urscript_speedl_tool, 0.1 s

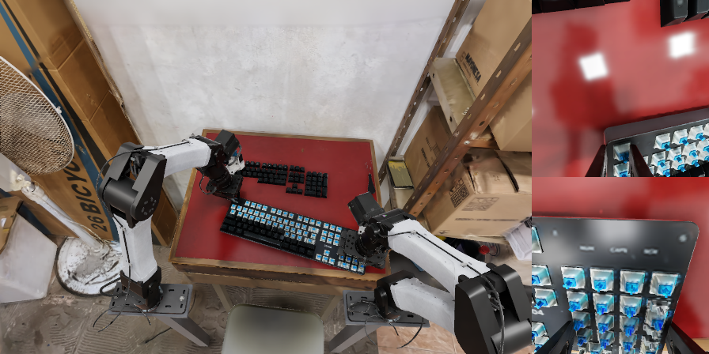R 236 857 321, -10 99 8, 95 12 -30, 77. L -113 852 512, 26 97 -4, 91 -26 -31, 20. Camera 881, -1 82 57, 100 2 0

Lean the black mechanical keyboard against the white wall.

speedl(in_tool([0.024, -0.011, -0.135, 0.01, 0.36, -0.02]), a=5) # right
rq_move(157) # right
speedl(in_tool([0.025, 0.046, -0.147, -0.02, 0.34, 0.11]), a=5) # left
rq_move(255) # left
